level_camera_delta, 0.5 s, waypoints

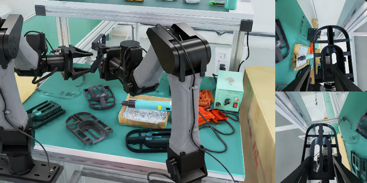R -120 450 1011, -57 1 82, -11 99 -10, 58. L -168 476 1024, 92 13 37, 12 -99 4, 55. Camera 664, 0 50 87, 100 0 0

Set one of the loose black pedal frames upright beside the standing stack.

R559546550491503438487 L425541548493474549525
